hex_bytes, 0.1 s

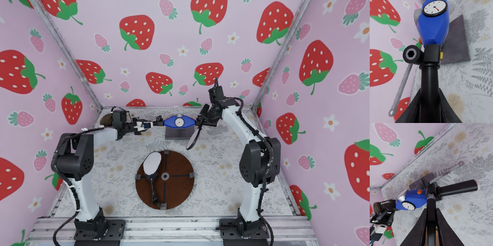R 105 614 545, -27 83 49, 82 47 -33, 18. L -217 700 564, 69 46 55, 12 68 -72, 29. Camera 802, 0 77 63, 100 0 0

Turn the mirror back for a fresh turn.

8067FE7F97E3808560FFF800800800800800800FFF
